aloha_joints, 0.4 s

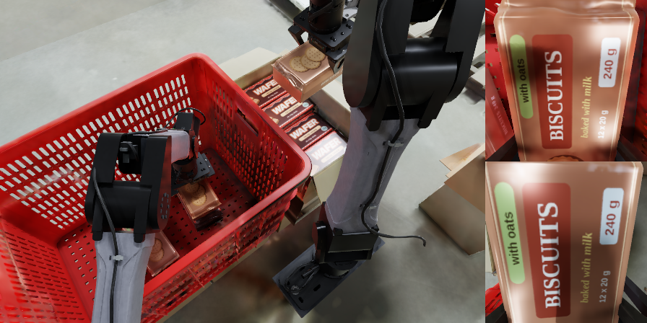R joints -33 106 97 -73 11 54, 298 -428 467, -1 -20 -98, -100 -4 2, 77. L joints -40 160 109 -31 -4 -33, 392 -109 131, 15 -2 -99, -12 -99 0, 81. Camera -6 2 911, 40 -30 -87, -60 -80 0
[-0.693, 2.798, 1.908, -0.545, -0.076, -0.581, 0.88, -0.579, 1.858, 1.685, -1.279, 0.184, 0.938, 0.83]

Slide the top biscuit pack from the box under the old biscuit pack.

[-0.693, 2.810, 1.918, -0.564, -0.074, -0.581, 1.00, -0.579, 1.858, 1.685, -1.279, 0.184, 0.938, 0.78]
